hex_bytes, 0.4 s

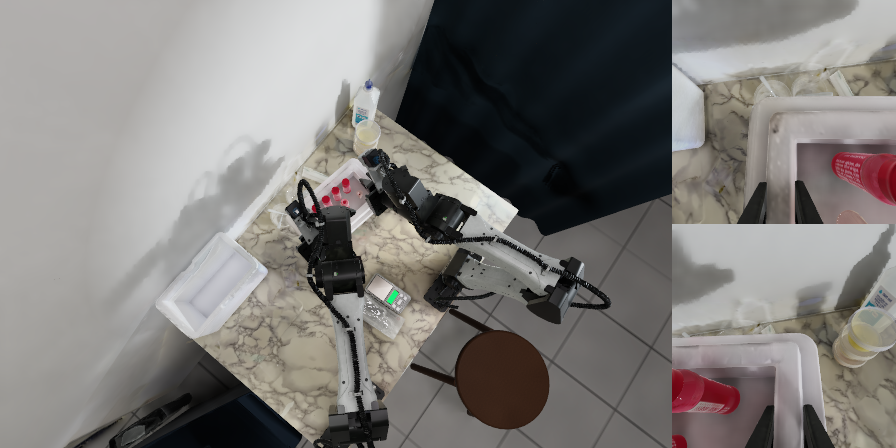R 76 854 294, -53 62 58, 75 3 66, 18. L -59 865 172, -40 78 48, 74 -3 67, 17. Camera 1088, 0 98 21, 100 0 0

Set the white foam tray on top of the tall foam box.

8515C78458447FC7D2D7B85C5EA7EE80D8137CDD8F
